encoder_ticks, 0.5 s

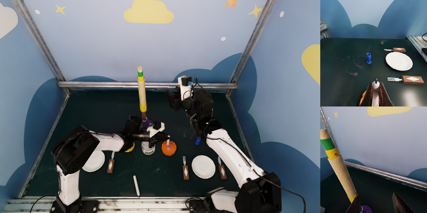R joints 19 74 61 8 -13 3, 400 -125 358, 84 53 -10, 52 -85 -9, 49. L joints -40 114 56 41 45 13, 294 -107 138, 5 -97 -22, -100 -5 -1, 12. Camera -125 -53 885, 64 -2 -77, -1 -100 2
2268,2891,2740,2136,1903,2086,49,1595,3340,2690,2509,2558,2191,12

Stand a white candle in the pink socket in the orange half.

2268,2891,2740,2136,1903,2086,50,1592,3367,2695,2558,2567,2186,7
